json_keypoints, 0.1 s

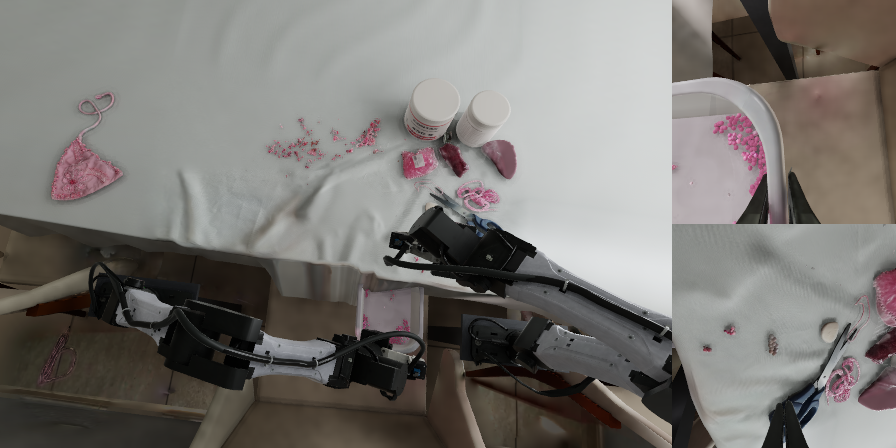R 184 -210 89, 36 -1 -93, 93 -5 36, 0. L -40 -136 -77, 15 -48 -87, -98 5 -19, 12. Camera 10 -13 850, 24 3 -97, 11 -99 0
{"right": {"points": [140.6, -209.5, 201.0, 174.7, -209.9, 85.5, 193.4, -210.9, 92.7]}, "left": {"points": [-57.4, -78.8, 27.0, -55.7, -135.7, -79.9, -24.3, -137.2, -73.8]}}

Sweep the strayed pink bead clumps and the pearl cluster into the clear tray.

{"right": {"points": [139.5, -212.0, 188.5, 171.6, -214.2, 72.5, 190.4, -214.8, 79.4]}, "left": {"points": [-57.9, -104.5, 23.9, -51.5, -161.8, -81.8, -31.8, -162.9, -78.1]}}
